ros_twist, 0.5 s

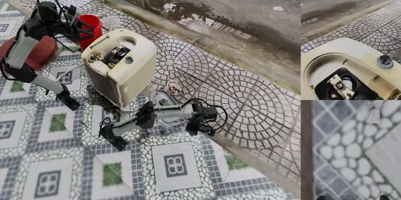R 318 -622 101, -5 -23 -97, -100 -6 6, 51. L 292 61 492, 68 -68 -27, -70 -71 1, 46. Camera -67 -585 983, 39 30 -87, 60 -80 0

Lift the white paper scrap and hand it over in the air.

right_twist: {linear: {x: -0.036, y: -0.083, z: -0.015}, angular: {x: -0.16, y: -0.05, z: -0.29}}
right_gripper: {position: 0.046}
left_twist: {linear: {x: 0.000, y: 0.000, z: 0.000}, angular: {x: 0.00, y: 0.00, z: 0.00}}
left_gripper: {position: 0.045}
